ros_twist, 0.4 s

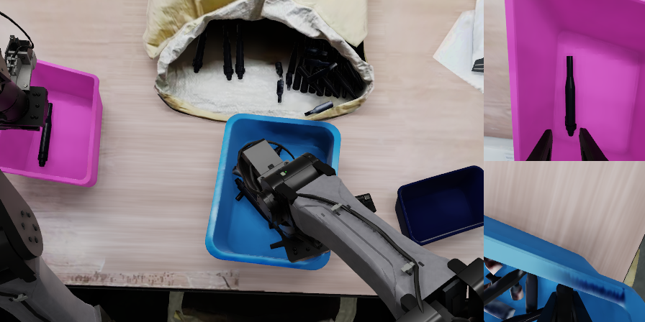R 237 -49 56, 5 -23 -97, -91 -41 5, 14. L 356 464 91, 18 16 -97, 18 -97 -13, 29. Camera 54 29 812, 37 6 -93, 16 -99 0

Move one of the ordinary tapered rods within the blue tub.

right_twist: {linear: {x: 0.001, y: 0.000, z: -0.007}, angular: {x: 0.01, y: 0.00, z: 0.00}}
right_gripper: {position: 0.027}
left_twist: {linear: {x: 0.001, y: 0.001, z: 0.003}, angular: {x: 0.00, y: -0.02, z: 0.00}}
left_gripper: {position: 0.030}
